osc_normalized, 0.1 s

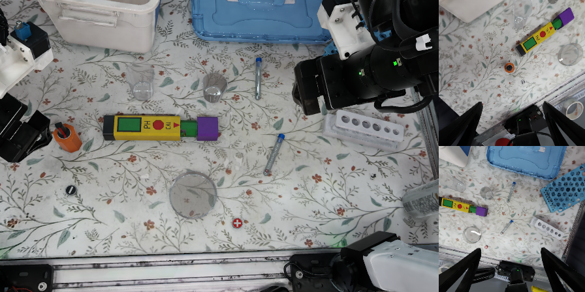R 253 -217 243, 32 8 -94, 24 -97 0, 93. L 216 219 202, 20 -16 -97, -59 -81 2, 93. Camera -1 3 694, 34 -12 -93, -4 -99 11

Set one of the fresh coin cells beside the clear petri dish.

[-0.003, -0.003, -0.001, -0.007, 0.003, -0.006, -1.00, -0.036, -0.016, -0.070, 0.018, 0.024, -0.043, -1.00]
